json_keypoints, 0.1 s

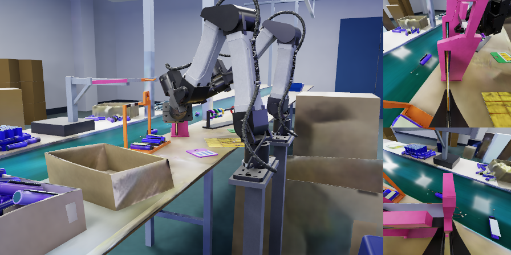R 394 -197 124, 83 36 -43, 43 -90 8, 8. L 343 -24 81, 42 -80 -42, -89 -46 0, 2. Camera -165 1025 258, 39 -90 -18, -92 -39 0
{"right": {"points": [295.1, -240.6, 175.7, 388.2, -184.7, 122.7, 400.4, -210.2, 124.9]}, "left": {"points": [293.1, 72.4, 132.0, 333.8, -29.1, 81.5, 353.0, -19.1, 81.4]}}

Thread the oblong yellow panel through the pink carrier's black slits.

{"right": {"points": [288.8, -229.9, 168.3, 376.4, -168.0, 113.6, 386.5, -185.3, 113.8]}, "left": {"points": [291.4, 75.8, 135.2, 332.2, -25.4, 84.4, 350.0, -16.3, 84.3]}}
